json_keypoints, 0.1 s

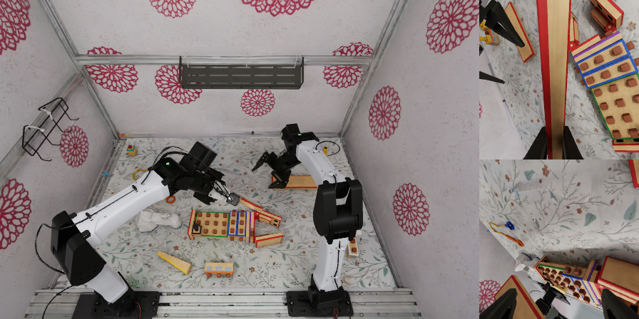R 390 -144 152, 5 60 -80, -49 -69 -54, 86. L 292 -3 213, 29 -48 -83, -74 44 -51, 15. Camera -130 -65 890, 63 1 -77, 0 -100 -1
{"right": {"points": [383.9, -215.1, 247.7, 415.6, -107.1, 180.1, 363.5, -180.0, 122.9]}, "left": {"points": [258.0, 54.5, 312.7, 279.3, 5.3, 203.9, 305.6, -10.3, 221.8]}}

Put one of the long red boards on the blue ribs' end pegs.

{"right": {"points": [404.4, -242.5, 236.2, 446.9, -147.9, 155.4, 374.7, -213.6, 111.5]}, "left": {"points": [297.8, 33.8, 291.7, 320.2, -5.6, 180.2, 337.9, -11.3, 187.5]}}
